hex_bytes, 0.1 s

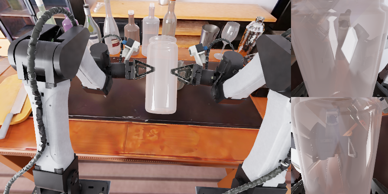R 111 365 455, -98 0 20, 14 69 70, 91. L 28 364 465, 100 -1 1, 0 -69 -73, 92. Camera 531, 2 74 68, 100 -2 0

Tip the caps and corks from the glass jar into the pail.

7F48198378237F371D0D47F37E67CD81380B8E6255
